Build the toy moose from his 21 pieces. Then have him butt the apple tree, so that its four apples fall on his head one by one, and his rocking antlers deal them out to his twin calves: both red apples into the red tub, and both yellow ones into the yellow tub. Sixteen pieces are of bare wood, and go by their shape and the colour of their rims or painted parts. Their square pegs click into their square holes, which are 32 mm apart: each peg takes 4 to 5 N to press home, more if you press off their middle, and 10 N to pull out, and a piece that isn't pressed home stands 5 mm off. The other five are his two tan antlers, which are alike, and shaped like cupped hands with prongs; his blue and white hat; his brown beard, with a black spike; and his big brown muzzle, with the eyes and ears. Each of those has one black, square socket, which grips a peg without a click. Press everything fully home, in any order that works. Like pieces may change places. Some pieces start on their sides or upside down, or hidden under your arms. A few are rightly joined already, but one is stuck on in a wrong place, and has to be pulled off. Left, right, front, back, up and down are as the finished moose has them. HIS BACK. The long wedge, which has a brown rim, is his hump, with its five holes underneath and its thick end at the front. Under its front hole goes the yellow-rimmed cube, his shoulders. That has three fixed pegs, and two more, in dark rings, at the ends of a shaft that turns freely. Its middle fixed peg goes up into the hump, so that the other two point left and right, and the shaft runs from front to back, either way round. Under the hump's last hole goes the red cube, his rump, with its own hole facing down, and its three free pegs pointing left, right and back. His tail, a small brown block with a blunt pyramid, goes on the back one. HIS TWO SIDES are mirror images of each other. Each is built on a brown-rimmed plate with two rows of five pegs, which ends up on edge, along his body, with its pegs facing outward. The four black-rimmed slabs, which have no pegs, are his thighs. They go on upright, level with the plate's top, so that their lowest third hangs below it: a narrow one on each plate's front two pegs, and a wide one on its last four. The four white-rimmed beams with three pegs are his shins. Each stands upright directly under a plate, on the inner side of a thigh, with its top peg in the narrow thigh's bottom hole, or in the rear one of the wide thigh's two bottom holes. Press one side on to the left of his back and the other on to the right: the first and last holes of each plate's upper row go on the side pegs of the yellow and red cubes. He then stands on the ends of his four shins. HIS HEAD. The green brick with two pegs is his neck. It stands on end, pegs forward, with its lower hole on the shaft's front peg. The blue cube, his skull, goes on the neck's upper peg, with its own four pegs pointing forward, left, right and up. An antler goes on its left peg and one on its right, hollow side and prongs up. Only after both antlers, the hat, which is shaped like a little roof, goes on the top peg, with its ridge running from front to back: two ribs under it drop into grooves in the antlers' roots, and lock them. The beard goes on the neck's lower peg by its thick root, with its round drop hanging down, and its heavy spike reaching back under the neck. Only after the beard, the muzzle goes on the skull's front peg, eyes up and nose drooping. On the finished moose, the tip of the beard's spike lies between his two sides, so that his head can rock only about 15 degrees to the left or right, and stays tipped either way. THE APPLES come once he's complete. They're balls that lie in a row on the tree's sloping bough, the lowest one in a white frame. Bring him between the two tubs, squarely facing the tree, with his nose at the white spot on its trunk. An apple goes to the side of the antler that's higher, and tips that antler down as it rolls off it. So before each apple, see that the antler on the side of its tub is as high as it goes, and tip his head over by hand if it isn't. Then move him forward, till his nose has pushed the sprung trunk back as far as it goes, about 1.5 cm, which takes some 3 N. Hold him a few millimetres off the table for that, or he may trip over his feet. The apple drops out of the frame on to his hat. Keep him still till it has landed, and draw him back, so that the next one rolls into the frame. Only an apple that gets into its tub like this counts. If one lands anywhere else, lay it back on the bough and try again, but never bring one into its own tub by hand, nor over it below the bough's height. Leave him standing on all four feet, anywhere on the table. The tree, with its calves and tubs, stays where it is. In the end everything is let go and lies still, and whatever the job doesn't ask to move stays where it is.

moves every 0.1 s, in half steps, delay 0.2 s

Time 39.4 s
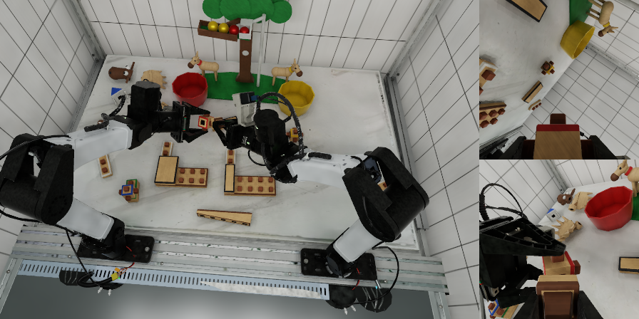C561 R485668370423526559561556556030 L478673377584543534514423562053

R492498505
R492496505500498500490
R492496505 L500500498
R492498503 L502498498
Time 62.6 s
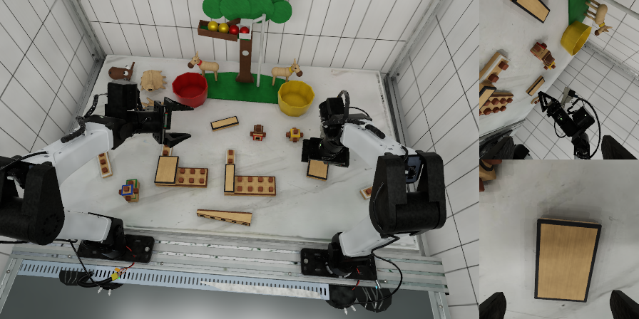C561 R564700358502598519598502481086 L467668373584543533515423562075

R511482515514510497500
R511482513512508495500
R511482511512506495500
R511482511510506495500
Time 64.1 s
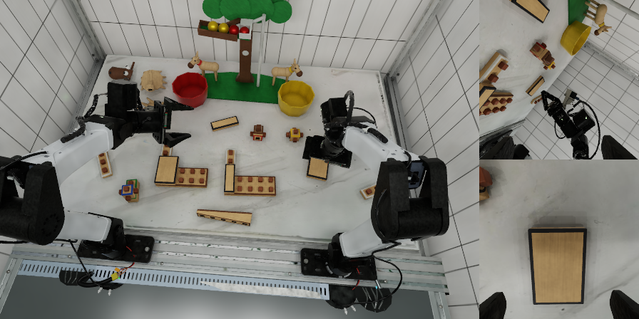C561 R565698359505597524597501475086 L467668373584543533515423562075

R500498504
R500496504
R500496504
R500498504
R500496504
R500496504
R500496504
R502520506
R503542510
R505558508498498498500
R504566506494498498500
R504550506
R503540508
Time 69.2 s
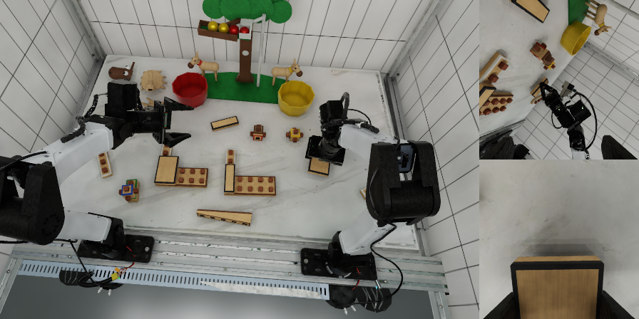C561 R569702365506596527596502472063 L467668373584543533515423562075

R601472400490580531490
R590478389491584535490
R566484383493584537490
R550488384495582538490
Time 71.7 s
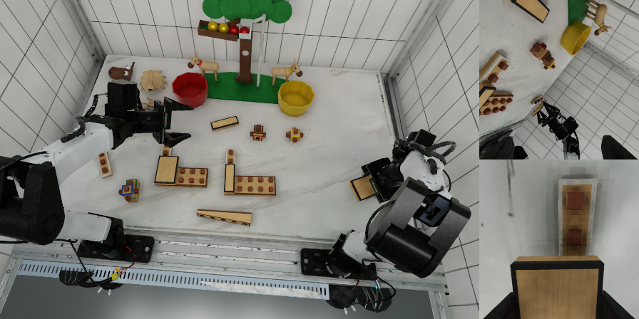C561 R597699337497598522534522409063 L467668373584543533515423562075

hold
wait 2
R498504498
R498508500
R500510500500502502490
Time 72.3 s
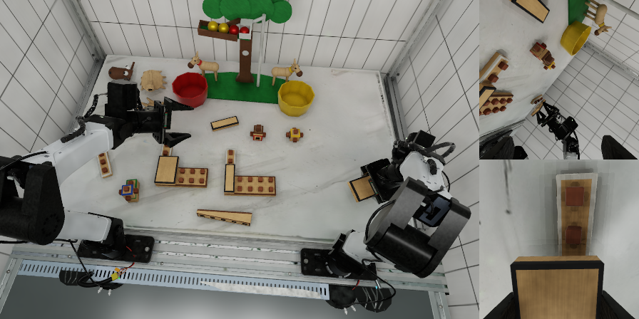C561 R597699336497597522534522408063 L467668373584543533515423562075

R500510502498502502490
R502510504
R500512502494500502490
R500512502494500502490
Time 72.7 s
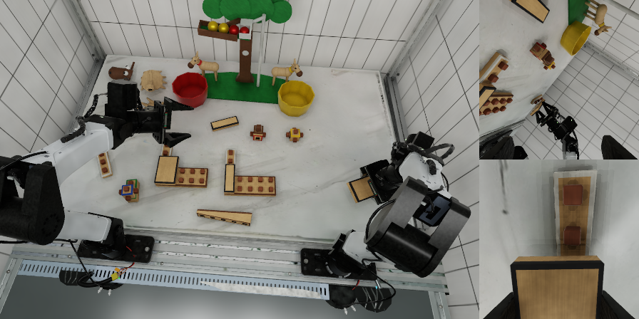C561 R596701336496598522533522408063 L467668373584543534515423562075

R500510502494500502490
R502508502
R502506502496498502490
R498506500
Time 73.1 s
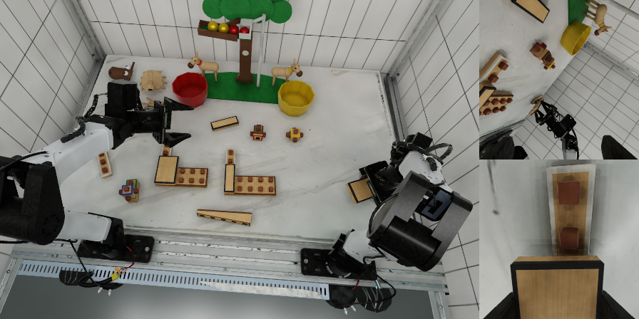C561 R596702336495598520532520407063 L467668373584543534515423562075

R494506498
R490506497
R485506493
R483506491
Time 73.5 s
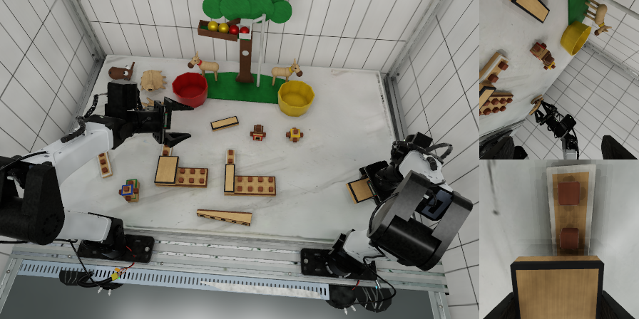C561 R596702336494598519532520407063 L467668373584543534515423562075

R479506489
R477506494
R476506496496498504490
R474506500494498506490
R474506504494498506490
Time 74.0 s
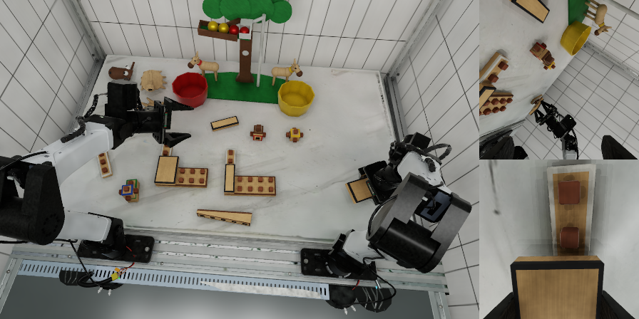C561 R596702336496598520532520407063 L467668373584543534515423562075

R472506506497498508490
R471506510497496510490
R471508508495496512490
R470510504495496512490
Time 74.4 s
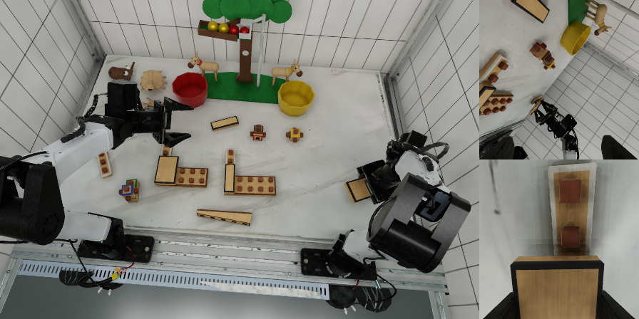C561 R595702337497598519531519407063 L467668373584543534515423562075

R476514506494496502490
R480516503491498493490
R484516501491498481490
R486518501490498475490
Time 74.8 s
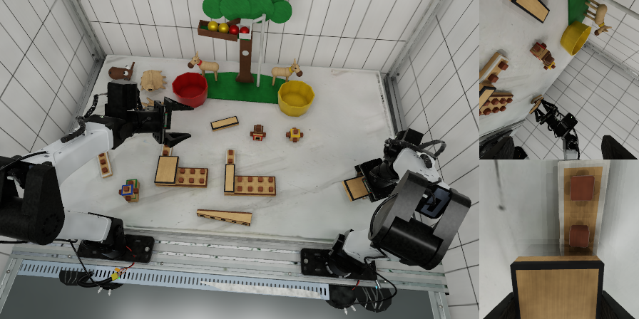C561 R594703338500599517532516407063 L467668373584543534515423562075

R488518499490498473490
R492518497490500471490
R491516491488500473490
R493516484488500473490
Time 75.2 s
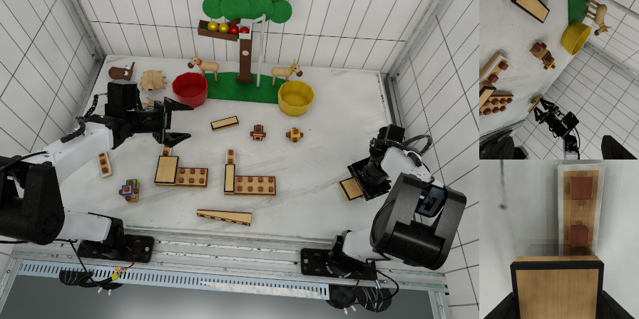C561 R592705339515598513536507407063 L467668373584543534515423562075

R486524477487500485490
R480534469488502497490
R471540460483502509490
R462546451477500518490
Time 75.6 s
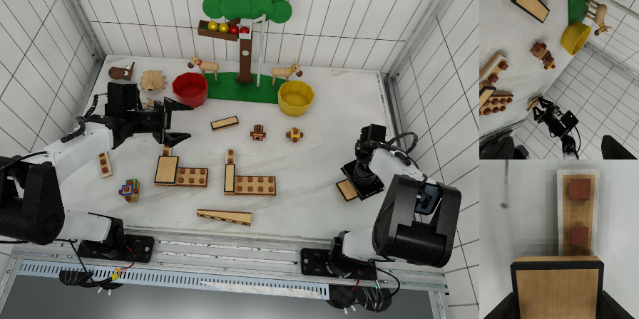C561 R591706339524596512537503407063 L467668373584543534515423562075

R460544451471500518490
R456548451467498518490
R452550443473498518490
R449554432479500518490
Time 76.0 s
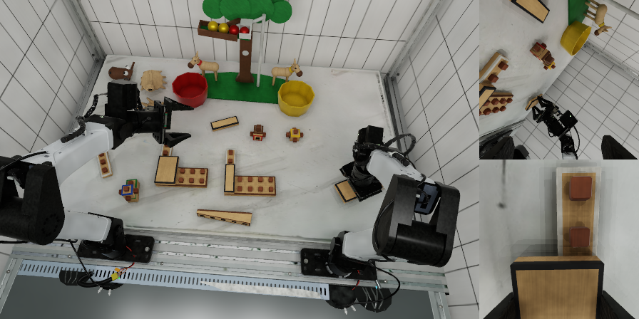C561 R591707339525596511536501407063 L467668373584543534515423562075

R448552426482500527490
R448550426481500538490
R453544435471500540490
R452542445463498541490
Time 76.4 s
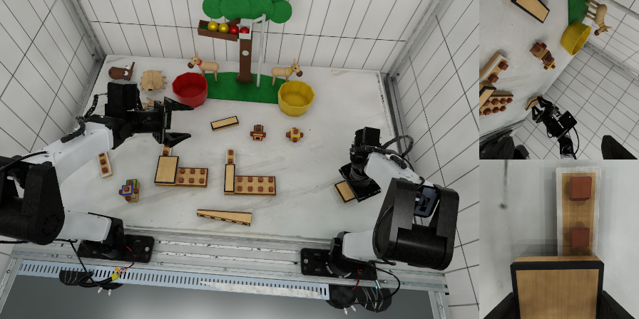C561 R591706339527595516536505407063 L467668373584543534515423562075

R447548440462496533490
R445552436468496524490
R460538453481496513490
R478522472488498505490
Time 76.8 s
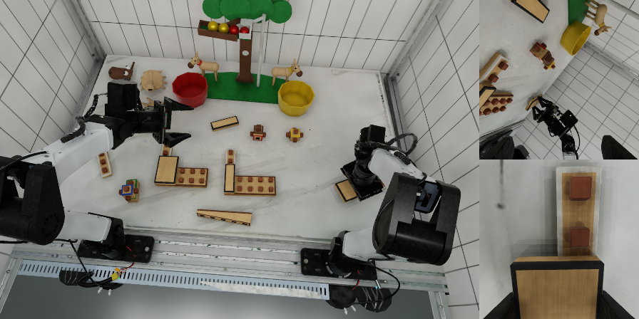C561 R591707339523597512536503407063 L467668373584543534515423562075

R491502483492498501490
R502482496498498494490
R502484496
R500486496
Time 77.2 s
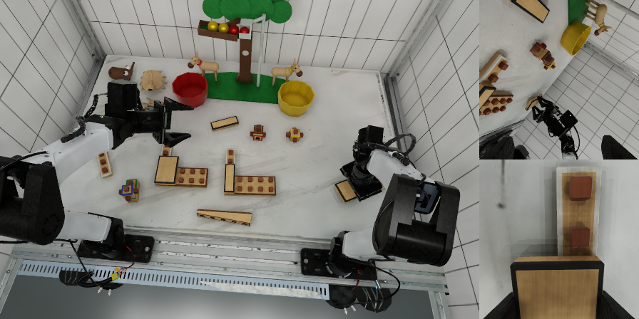C561 R591707339524596512536503407063 L467668373584543534515423562075

R502492502
R502498504
R502502504
R502502504
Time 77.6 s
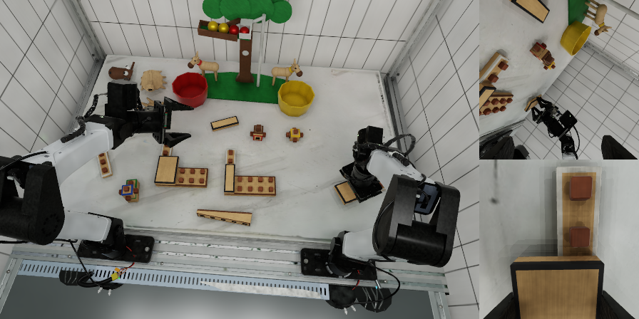C561 R591707338524597510536501407063 L467668373584543534515423562075

hold
hold
hold
hold
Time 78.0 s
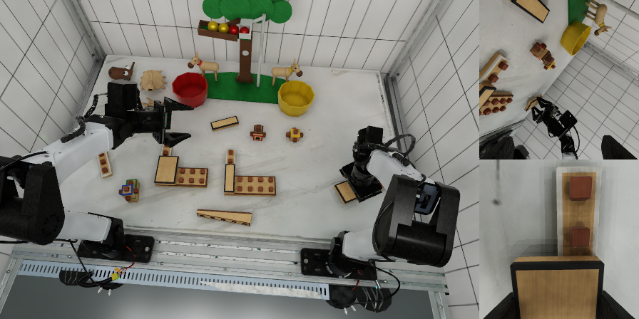C561 R591707338524596511536502407063 L467668373584543534515423562075

hold
hold
hold
hold
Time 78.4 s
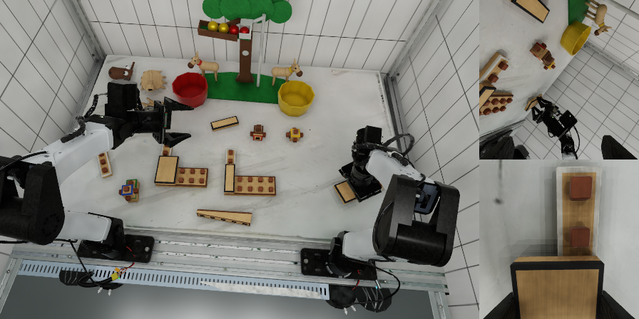C561 R591707338525596511537501407063 L467668373584543534515423562075

hold
R504500500500502500523
R504500500500502500523
R502500500500502500521
R502498496
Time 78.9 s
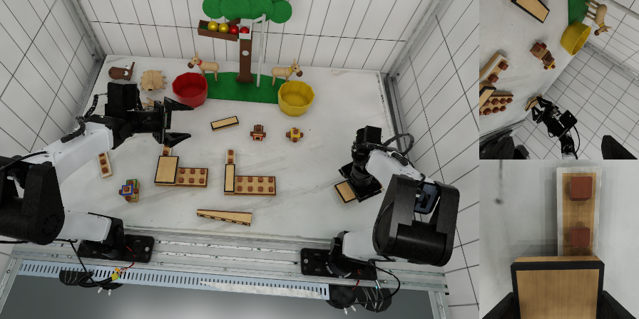C561 R591707339525596511537501407084 L467668373584543534515423562075

R502498496
R502498494
R500498494
R500498494
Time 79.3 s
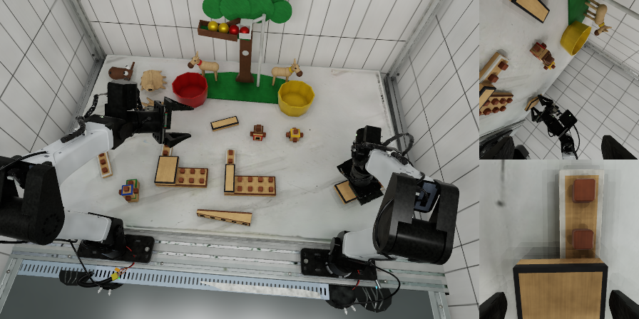C561 R591707339525596511537501407085 L467668373584543534515423562075

R502498494
R502498494
R500496494
R493476490
R487454489
R479432486496500504500
R473414488497498508500
R469426484490500525500
R462450471481502542500
R461470467477502548500
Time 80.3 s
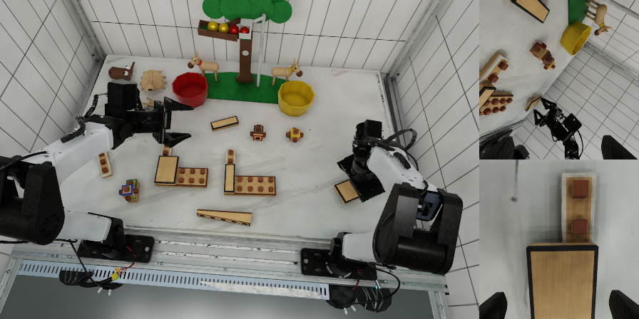C561 R588698339524596511538502407085 L467668373584543534515423562075

R461482467479500548500
R464486475487496535500
R471486482492496525500
R477484490495496516500
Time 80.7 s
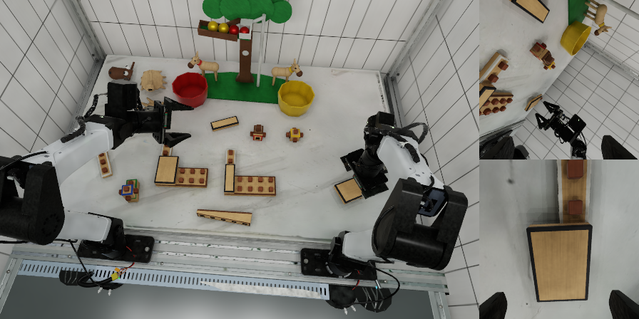C561 R586695337507600503534501406085 L467668373584543534515423562075

R486484495499496512500
R490484497499498510500
R490484497501498508500
R492484497501498508500
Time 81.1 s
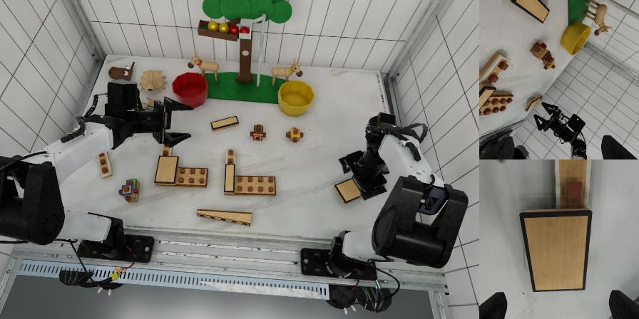C561 R584695336503600502535500406085 L467668373584543534515423562075

R492484497501498508500
R492484499501498508500
R492484497500498506500
R492484497500498506500
R492484497500498506500
R492484497500498506500
R492484497500498506500
R492484499500498506500
R494486500
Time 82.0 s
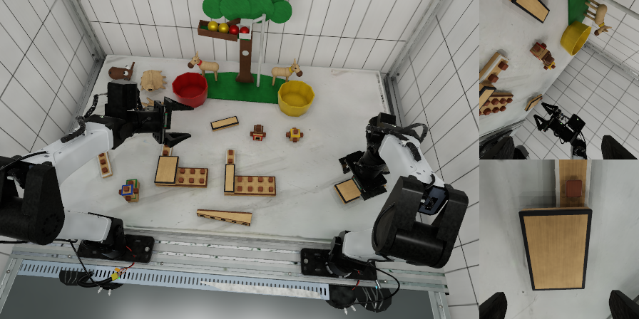C561 R584695336502600501536500407085 L467668373584543534515423562075

R496490500
R498494498
R500494500
R500494500
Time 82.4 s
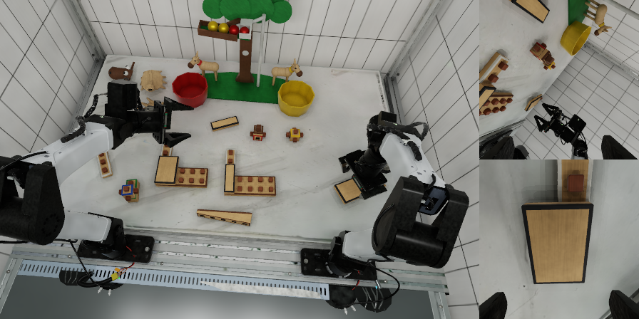C561 R583694336500600501536501407085 L467668373584543534515423562075

R500494500
R500494500
R500494502
R500494502
R500496502
R500496502
R500496502
R500496500
R502516500
R504536500
R504538498
R502546496
R502546500
R502544500
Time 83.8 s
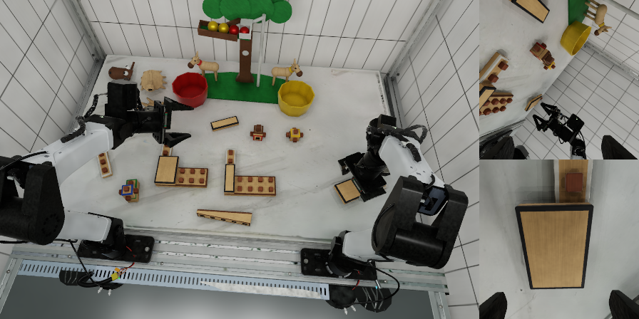C561 R583697335500600501536501407085 L467668373584543534515423562075

R502542500
R500536502
R500536500
R500534498
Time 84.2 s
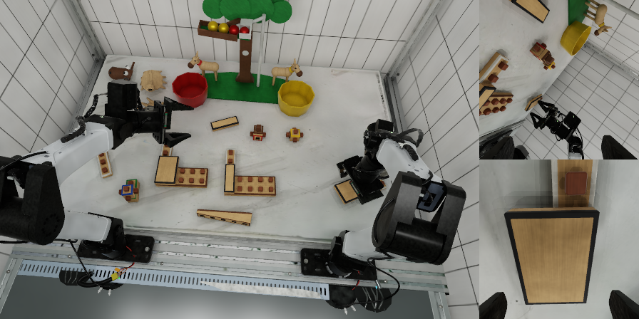C561 R584702335500600501536501407085 L467668373584543534515423562075

R498534496
R498534496
R498530494
R498524496
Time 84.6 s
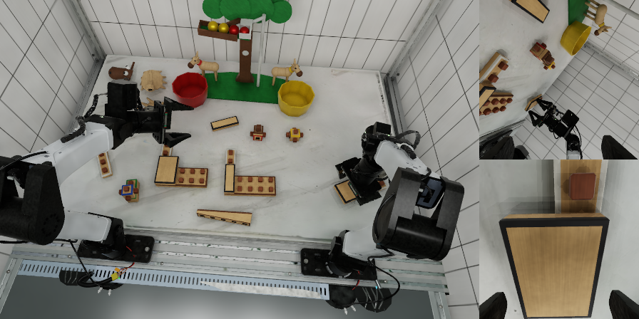C561 R584705335500600502536502407085 L467668373584543534515423562075

R498518496
R498516494
R497516492
R497514492
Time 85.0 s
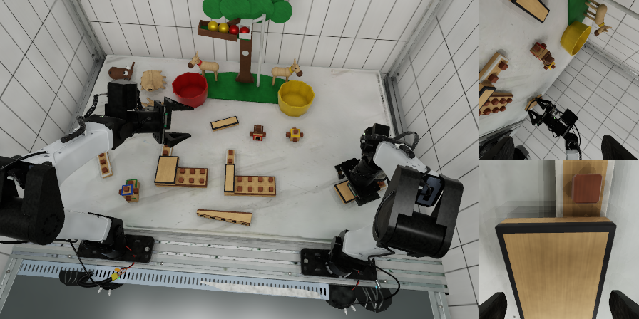C561 R584706336500600502536502407085 L467668373584543534515423562075

R497510492
R497512492
R498512494
R498512494
R498512494
R498512494
R498512494
R498512494
R498510494
R498508494
R498506496
R500504498
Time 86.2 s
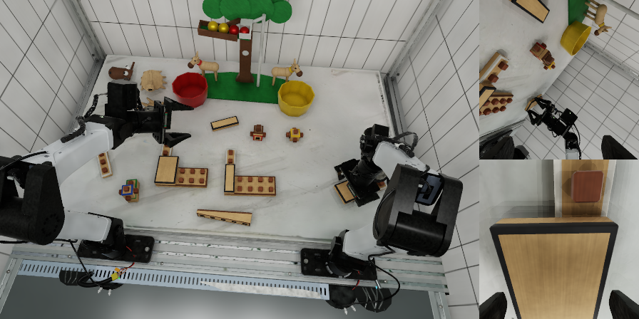C561 R584707335500600501536501407085 L467668373584543534515423562075

R500504496
R500504496
R498504496
R498504496
R500502498
R500502498
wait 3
R500502498498500500460
R500502498498500500460
R500502498500500500460
R500502500500500500460
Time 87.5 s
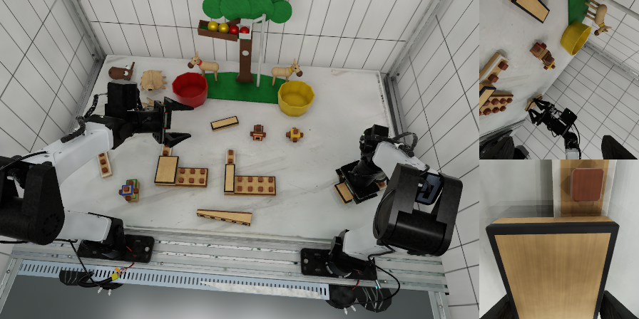C561 R583707335500600501536501407063 L467668373584543534515423562075

R500502498500500500460
R500502498500500500460
hold
hold
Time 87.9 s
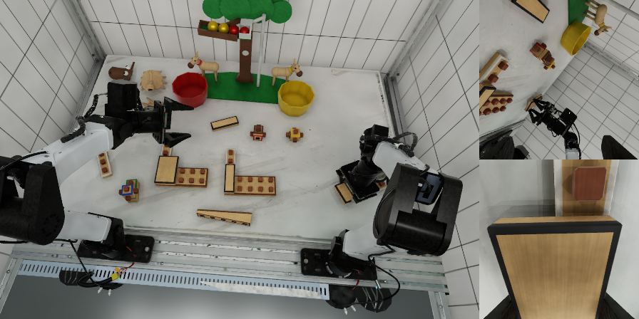C561 R583707335500600501536501407063 L467668373584543534515423562075

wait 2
R500474498
R500448498
R483430513504488500490
R466416529510474497490
R423434546516450497490
R386456553520430499490
R359470546522418500490
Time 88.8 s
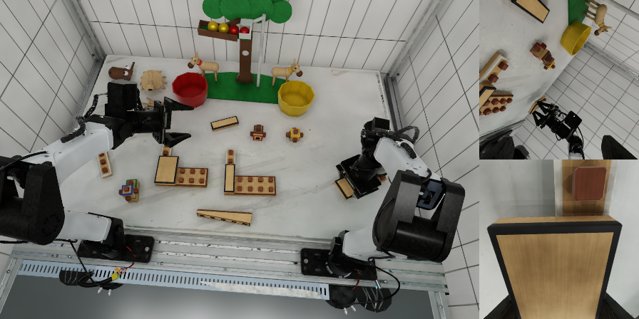C561 R576698339499600505551504414063 L467668373584543534515423562075

R351472547528416502490
R346468537532418506490
R344466529535418509490
R345462513535422511490
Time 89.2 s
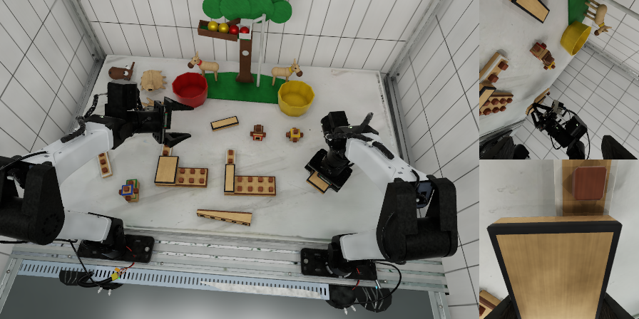C561 R555698341496599509582509443063 L467668373584543534515423562075

R348462501533426514490
R369468496529438516490
R391474494525450516490
R430490503521470513490
